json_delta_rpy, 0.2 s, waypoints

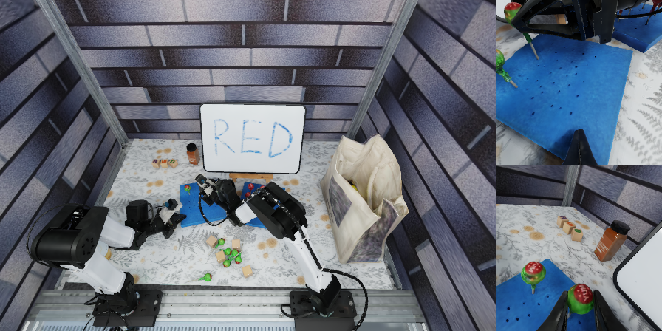R 419 116 83, 69 70 -21, 72 -63 29, 26. L 293 182 30, 55 -67 -50, -79 -61 -5, 0. Camera -142 -76 873, 64 0 -77, 0 -100 0

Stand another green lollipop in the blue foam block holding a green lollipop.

{"right": {"position": {"x": 0.9, "y": -1.8, "z": -16.3}, "rotation": {"roll": -1.6, "pitch": 0.7, "yaw": -0.5}, "grip": 0.00}, "left": {"position": {"x": -9.6, "y": 1.1, "z": -11.5}, "rotation": {"roll": 0.6, "pitch": 4.0, "yaw": 0.5}}}
